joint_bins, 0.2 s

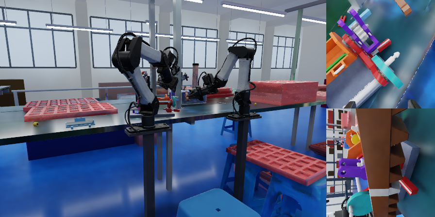R joints 15 89 28 29 -54 53, 286 -94 113, 27 91 -31, 8 -34 -94, 9. L joints -54 50 40 -32 -8 12, 182 95 180, 53 -51 -67, -81 -53 -24, 47. Camera -882 649 288, 89 -42 -18, -43 -90 0

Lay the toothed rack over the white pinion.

141 131 124 148 123 124 0 128 128 128 128 128 128 131
